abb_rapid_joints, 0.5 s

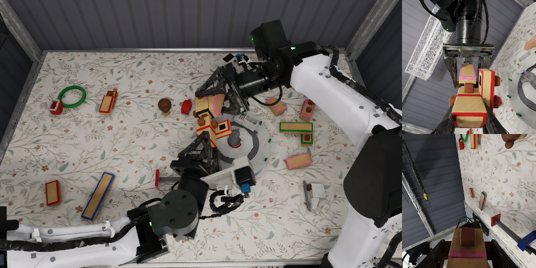R joints 20 114 99 -50 -60 38, 370 -19 213, -9 89 -44, -11 -45 -89, 53. L joints -70 91 38 54 -53 63, 258 -23 228, 96 -30 2, -13 -45 -88, 31. Camera 3 4 709, 49 -2 -87, -1 -100 2
T_ROB_R: MoveAbsJ [19.7,113.6,98.7,-50.0,-60.4,37.5], vmax, fine, tool0;
T_ROB_R: g_MoveTo 53.2;
T_ROB_L: MoveAbsJ [-70.5,90.6,38.2,53.6,-53.4,62.7], vmax, fine, tool0;
T_ROB_L: g_MoveTo 30.8;

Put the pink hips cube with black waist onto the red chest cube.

T_ROB_R: MoveAbsJ [20.1,112.1,97.0,-49.5,-59.4,37.6], vmax, fine, tool0;
T_ROB_R: g_MoveTo 12.1;
T_ROB_L: g_MoveTo 0.0;
